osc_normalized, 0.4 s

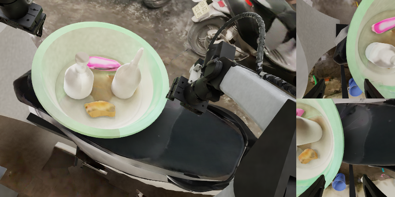R 372 -191 1028, 21 6 -98, 0 -100 -6, 64. L 374 271 1017, 24 -10 -97, 3 -99 11, 63. Camera -2 1 1570, 52 -16 -84, 29 -89 35

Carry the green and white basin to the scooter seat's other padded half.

[0.002, -0.001, 0.004, 0.000, -0.005, -0.008, -0.36, 0.001, 0.003, 0.000, 0.000, 0.000, 0.000, -0.38]
